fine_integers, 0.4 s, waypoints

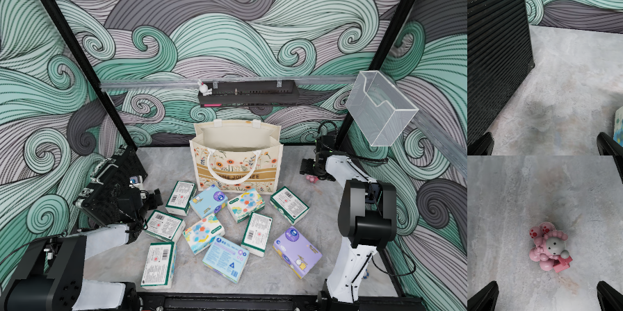R 484 -375 91, 46 -15 -88, -31 -95 0, 94. L 377 352 96, 85 24 -47, 26 -96 -2, 94. Camera -65 -48 802, 68 4 -73, 2 -100 -4
48449,-37520,9120,29320,-4570,7510,9380,37747,35169,9563,-25474,-3234,-15223,9380

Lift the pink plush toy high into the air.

51892,-39153,2418,29377,-4520,7554,9380,37751,35170,9571,-25471,-3235,-15227,9380
